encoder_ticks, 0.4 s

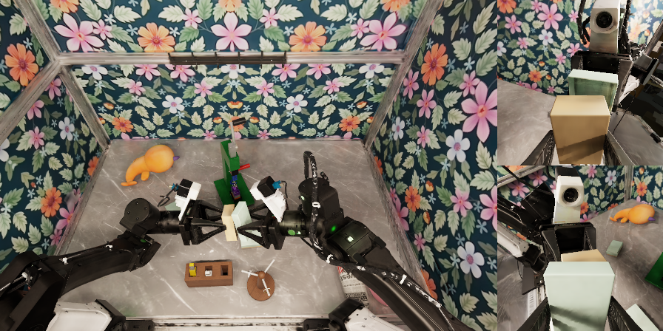R joints 35 53 52 -25 -38 2, 184 -54 307, 24 91 -35, 89 -35 -29, 52. L joints -33 78 30 63 59 -35, 198 5 286, -4 -99 12, -92 8 37, 46. Camera -125 -60 885, 64 0 -77, -1 -100 -1
2443,2655,2642,1764,1613,2067,52,1677,2938,2384,2761,2724,1655,46

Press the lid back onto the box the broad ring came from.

2458,2676,2628,1788,1635,2067,49,1677,2938,2384,2761,2724,1655,43
